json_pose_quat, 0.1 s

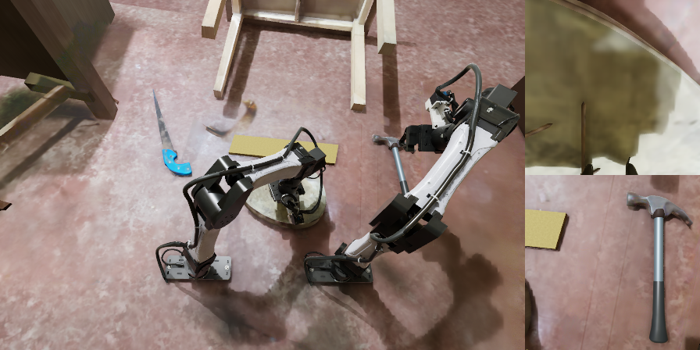R 281 -391 310, 49 1 -87, 1 -100 -1, 92. L 212 -37 70, -2 12 -99, -33 94 12, 16. Camera -162 40 915, 48 -1 -88, 2 -100 2
{"right": {"position": [0.281, -0.391, 0.310], "rotation": [0.004, -0.968, -0.005, -0.251], "gripper": 0.092}, "left": {"position": [0.212, -0.037, 0.070], "rotation": [0.002, -0.168, 0.984, 0.060], "gripper": 0.016}}

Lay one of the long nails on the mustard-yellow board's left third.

{"left": {"position": [0.205, -0.053, 0.086], "rotation": [-0.006, -0.137, 0.990, 0.018], "gripper": 0.018}}
